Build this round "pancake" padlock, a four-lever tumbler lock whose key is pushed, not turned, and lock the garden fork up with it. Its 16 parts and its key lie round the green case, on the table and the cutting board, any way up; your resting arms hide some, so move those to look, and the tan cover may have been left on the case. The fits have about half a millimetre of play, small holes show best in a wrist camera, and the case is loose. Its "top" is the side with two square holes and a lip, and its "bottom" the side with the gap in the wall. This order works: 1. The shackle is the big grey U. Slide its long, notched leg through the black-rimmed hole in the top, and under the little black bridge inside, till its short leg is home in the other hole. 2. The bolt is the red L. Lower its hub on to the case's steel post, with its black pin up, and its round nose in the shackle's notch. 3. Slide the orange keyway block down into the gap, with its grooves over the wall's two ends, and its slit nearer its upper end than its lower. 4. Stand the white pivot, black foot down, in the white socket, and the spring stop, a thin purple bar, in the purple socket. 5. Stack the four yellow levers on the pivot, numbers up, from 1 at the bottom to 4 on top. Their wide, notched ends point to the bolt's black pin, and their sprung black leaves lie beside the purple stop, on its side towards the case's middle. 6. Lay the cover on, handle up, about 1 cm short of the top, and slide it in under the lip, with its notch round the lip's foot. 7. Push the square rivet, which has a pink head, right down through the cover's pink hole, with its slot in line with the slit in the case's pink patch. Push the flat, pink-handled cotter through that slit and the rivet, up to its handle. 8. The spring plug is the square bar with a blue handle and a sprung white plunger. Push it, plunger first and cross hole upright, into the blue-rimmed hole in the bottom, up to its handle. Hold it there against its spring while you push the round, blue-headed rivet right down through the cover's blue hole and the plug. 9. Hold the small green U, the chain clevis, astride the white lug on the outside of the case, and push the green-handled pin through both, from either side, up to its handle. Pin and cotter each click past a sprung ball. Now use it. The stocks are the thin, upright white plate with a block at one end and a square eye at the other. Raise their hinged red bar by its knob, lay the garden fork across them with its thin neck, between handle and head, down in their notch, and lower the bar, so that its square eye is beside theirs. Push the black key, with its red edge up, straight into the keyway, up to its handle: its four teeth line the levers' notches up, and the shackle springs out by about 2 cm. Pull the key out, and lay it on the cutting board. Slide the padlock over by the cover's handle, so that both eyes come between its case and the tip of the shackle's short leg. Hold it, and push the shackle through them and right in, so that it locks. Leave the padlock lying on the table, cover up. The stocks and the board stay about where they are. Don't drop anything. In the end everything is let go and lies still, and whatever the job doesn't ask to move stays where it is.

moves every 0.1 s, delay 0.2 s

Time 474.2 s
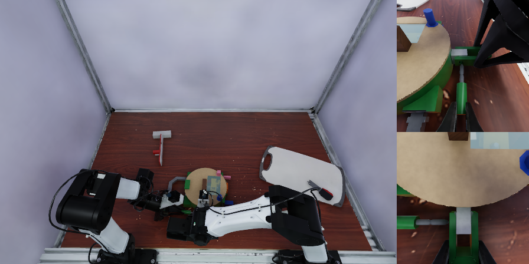C550 R500711322509587549599495490027 L480711327586551491489500401012

hold
L501500500
L501499501500500499490
hold
hold
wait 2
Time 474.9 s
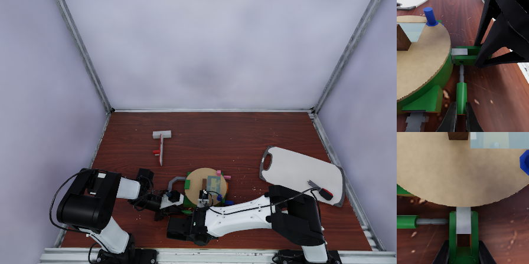C550 R500711322509587549599495490027 L480711327586551491489499401012

L501499500
L502499500
hold
hold
hold
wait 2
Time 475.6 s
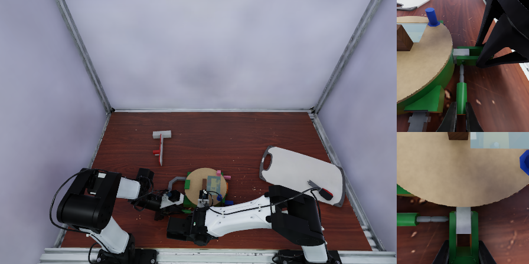C550 R500711322509587549599495490027 L481711328586551491490500401012

hold
hold
hold
L500500499499500498490
L499500498
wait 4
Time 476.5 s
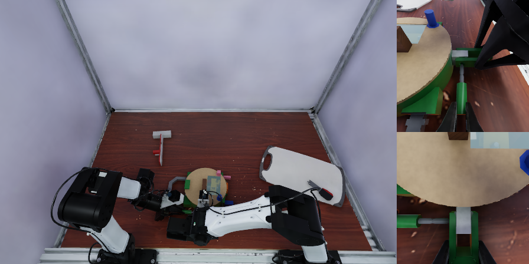C550 R500711322509587549599495490027 L481711327586549490490499401012

hold
L501500499
L503501499
L505500499
L506500501
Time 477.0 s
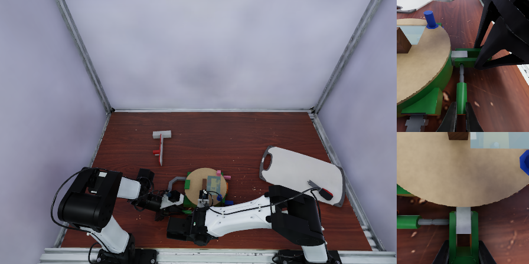C550 R500711322509587549599495490027 L481711327587549490489499401012

L505499501
L504499501
L502499500
hold
hold
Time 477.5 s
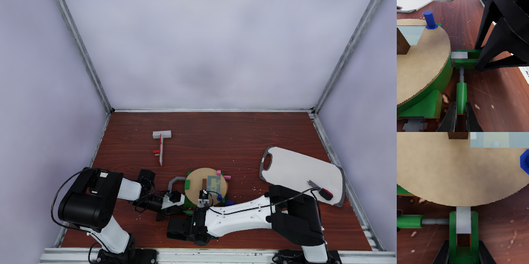C550 R501711322509587548599495490027 L482711327587549490489499401012

hold
hold
hold
hold
hold
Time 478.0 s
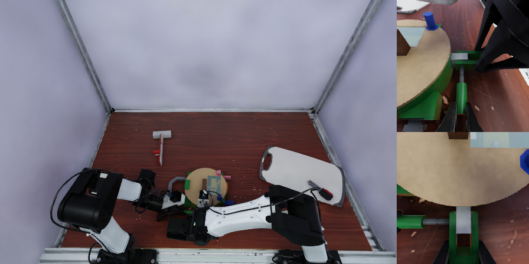C550 R501711322509587548599495490027 L482711327587549491490499401012

hold
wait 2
L503500500
L505499499501501500490
L506498499
L507498499
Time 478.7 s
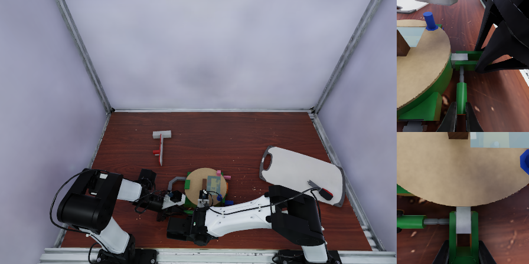C550 R501711322509587548599495490027 L483711327586549491489500401012

L508498498
L508498498
L505498499
R497500501 L504498499
R497500501 L502498499
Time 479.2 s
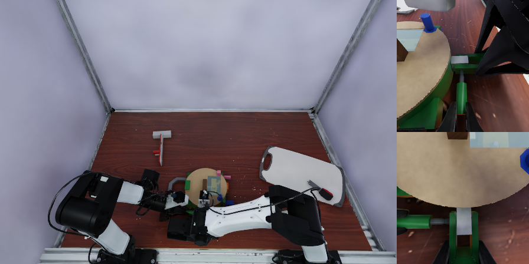C550 R501711321510587548599494490027 L485711327586551491489500401012

R497500501 L502498499
R497500501 L501498499
R497500501 L501498500
R498500501 L501498499
R498500501 L501498500
R498500501 L501498500
L501498500
L501498499
L501498500
L501498499
L503497499500501497490
L505497499500501497490
L507496499500502496490
L509496498500502496490
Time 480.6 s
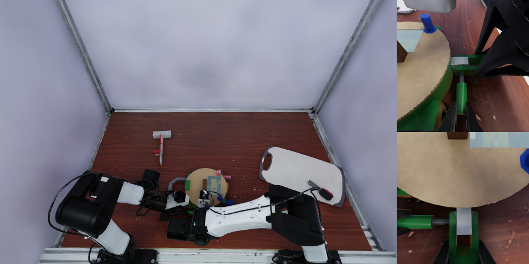C550 R501711321510587548599494490027 L486711327586550491489500401012

L508496499500502496490
L506496499499501496490
L505496499499501497490
L504496498499501497490
L504496499500501497490
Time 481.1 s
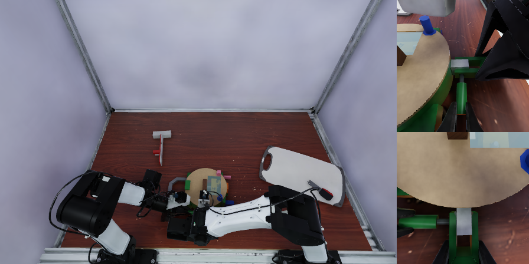C550 R501711321510587548599494490027 L487711327586550491489500401012

L504496499500502497490
L504496499500502497490
L503496499500501497490
L503496499
L503496499
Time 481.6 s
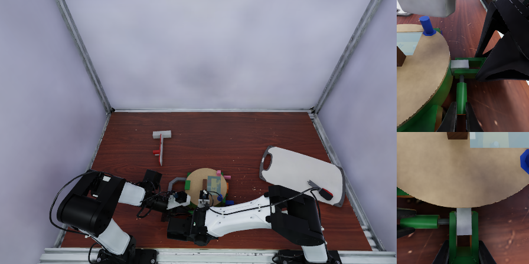C550 R501711321510587548599494490027 L487711327586549491489500401012

L502496499
L502496499
L502496499
L502496499
L501496499
L501496499
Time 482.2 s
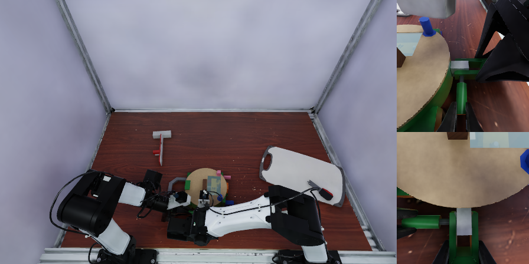C550 R501711321510587548599494490027 L487711327587549491489500401012

L501497499
L501497499
L501497499
L501497499
L501497499
L501497499
L504496499
L507495499500502497490
L509494498500502496490
L511494498501503496490
R498500499 L510494498501503496490
R496500500 L509494499501503497490
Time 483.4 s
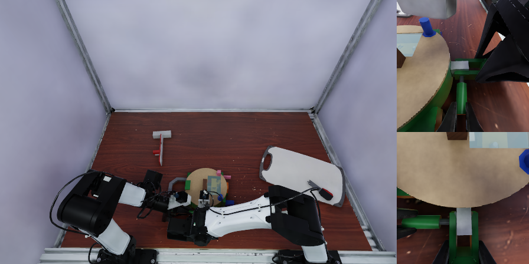C550 R502711322511586549599493490027 L488711326587548491490500401012

R496500500 L508494499501503497490
R496500500 L507495499501503497490
R496500500 L506495499501503497490
R496500500 L506495499501503497490
R496500500 L506495499501503497490
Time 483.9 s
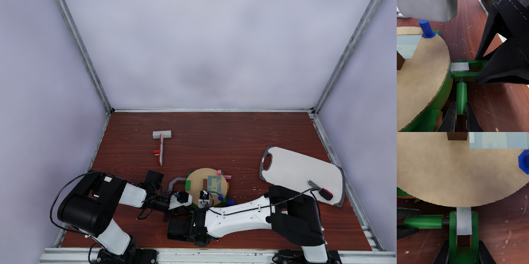C550 R502711321511586549599492491027 L489711326587548491489500401012

R496501500 L505495499500502497490
R496500500 L505495499500502497490
R496500500 L505495499500502497490
R496500500 L505495499501503497490
R496501500 L505495499501503497490
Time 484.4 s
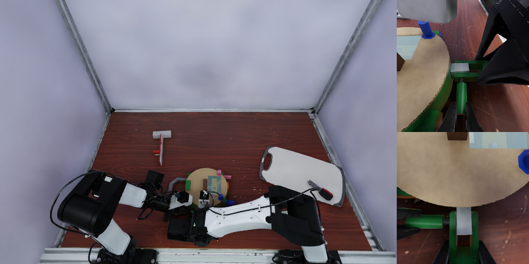C550 R502711321512586549599492491027 L489711326587548491489500401012

R496501500 L505495499501503497490
R496500500 L505495499501502497490
R495500500 L505495499501502497490
R495500500 L504495499501503497490
R495501500 L504495499501503497490
R495501500 L503497499501501498490
R495501500 L501498500500500499490
R495500500 L499499500500499501490
R495500500 L498500499500498502490
R495500500 L501497498501499499490
R496501500 L504494497501500497490
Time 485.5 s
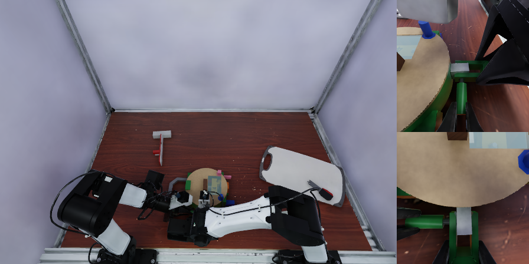C550 R502711321512586549599492491027 L489711326587548491490499401012

R496501500 L506492497502502494490
R496501500 L508489497503503493490
R496501500 L508488498503504494490
R496501500 L508487498503505496490
R495501500 L509486499503506497490
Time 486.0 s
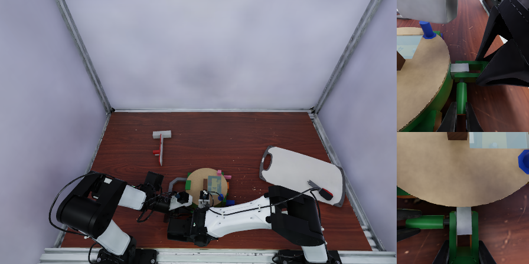C550 R502711321512586549599492491027 L489711326588548493491500400012

R495501500 L510485499503507497490
R495501500 L509486499503507495490
R495501500 L508486499503507493490
R495501500 L508487499503506492490
R495501500 L508487499503506490490
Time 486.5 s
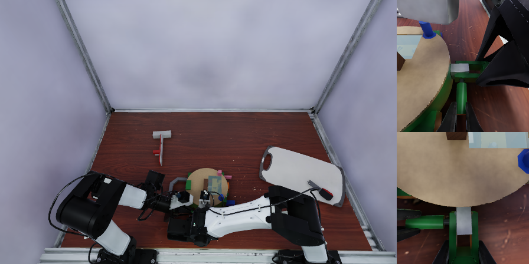C550 R502711321512586549599493489027 L489711326587549491490500400012

R495501500 L508487498503505491490
R495501500 L508487498503505492490
R495501500 L508487498502504493490
R495501500 L508486498502504494490
R495501500 L508486498503504494490
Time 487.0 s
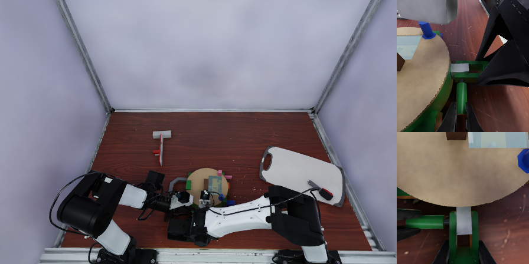C550 R502711321512586549599492489027 L490711326587548491490500401012

R495501500 L508487498503504494490
R495501500 L508486498503504494490
R495501500 L508486498503504494490
R495501500 L508486498503504494490
R495501500 L508487498503504494490
R494501500 L508486498503504494490
R495501500 L508487498503504494490
R495501500 L508487498503504494490
R494501500 L508487498503504494490
R494501500 L508486498503504494490
R495501500 L508486498503504494490
R495501500 L508487498503504494490
R494501500 L505490498503503496490
R494501500 L503493499502501497490
R494501500 L501496499501500499490
R494501500 L499500499500499501490
R494501500 L502496499500501499490
R495501500 L505493498500503496490
R494501500 L507490498500505494490
R494501500 L509487498501506492490
R494501500 L510486497502505493490
R494501500 L510485497503504494490
R494501500 L511484497504504495490
R494501500 L511483496506503496490
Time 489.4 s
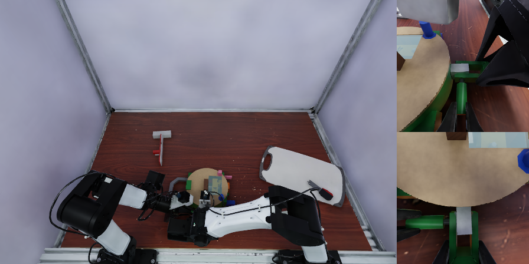C550 R502711321512586549599492489027 L490711326587548491490499400012

R494501500499498502490 L510484497506503494490
R493501500499498503490 L509484497504503492490
R493501500499499503490 L509485498503504490490
R493501500498499503490 L509486498502504489490
R493501501498499503490 L509486498502505490490
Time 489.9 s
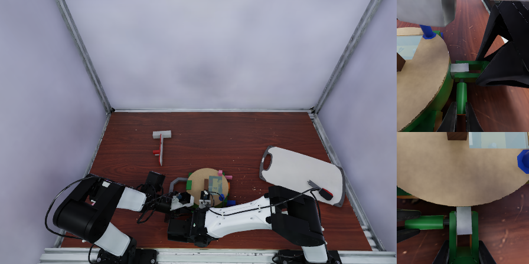C550 R503711321513586549599491489027 L490710326587550494491503400012

R493501500498499503490 L509485498501506491490
R492501501499499503490 L509485498500506492490
R492501501498499503490 L509485498500507493490
R492501501498499503490 L509485498500507493490
R492501500499499503490 L509485498500507493490
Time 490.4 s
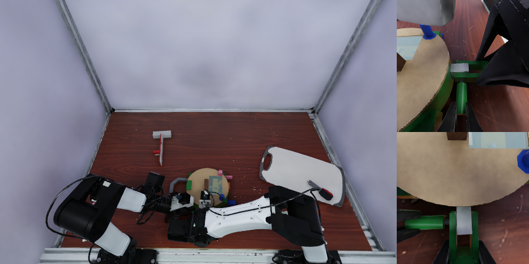C550 R503711321513586549599491489027 L490711326587549494491502400012

R492501501499498503490 L509485498501506492490
R492501501499498503490 L509485498501506492490
R492501501499498503490 L509485498501506492490
R492501501499498503490 L509485498501506492490
R492501501499498503490 L509485498501506492490
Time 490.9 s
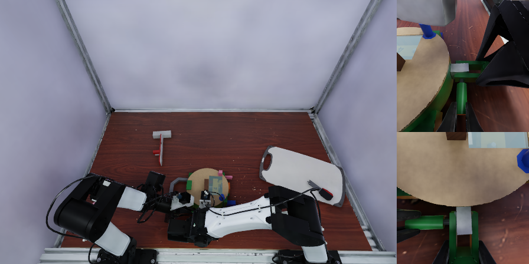C550 R503711321513586549599492489027 L490711326587549493491501400012

R493501501499498503490 L509485498501506492490
R492501501499498503490 L509485498501506492490
R492501501499498503490 L509485498501506492490
R492501501499498503490 L509485498501506492490
R492501501499498503490 L509485498501506492490
R492501501499498503490 L509485498501506492490
R492501501499498503490 L506489499501504494490
R492501501499498503490 L504492499500502496490
R492501501499498503490 L501496499499501499490
R492501501499498503490 L499500499499499501490
R492501501499498503490 L502497498499501498490
R492501501499498503490 L505493497499502495490
R493501501499498503490 L507490497500504493490
R492501501499498503490 L509487497500505490490
R492501501499498503490 L510486497501505492490
R492501501499498503490 L511484497503505493490
R492501501499498503490 L511483497505506495490
R492501501499498503490 L512482496506506496490
R492501501499498503490 L511482497506506494490
R491501501499498503490 L510483497505506491490
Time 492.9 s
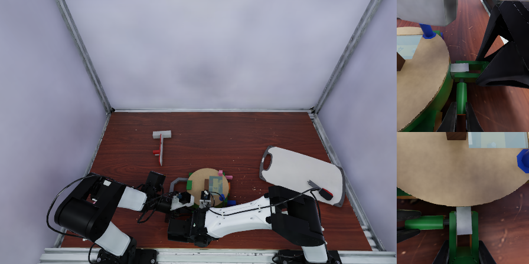C550 R503711321513586549599491489027 L490710326586550493491502400012

R491501501499498503490 L510484497504506489490
R491501501499498503490 L510484497504506487490
R491501501499498503490 L510484497503506488490
R491501501499498504490 L510484497501506490490
R490501501499498504490 L510483497500506492490
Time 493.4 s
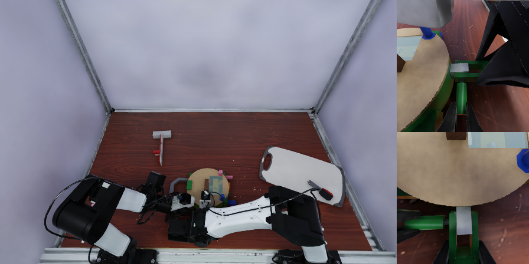C550 R503711321514586549599491489027 L491711326587549494491504401012

R490501501499498504490 L510483497500506493490
R490501501499498504490 L510483497500506493490
R490501501499498504490 L510483497500506492490
R490501501499498504490 L510483497501506492490
R490501501499498504490 L510483497501506492490
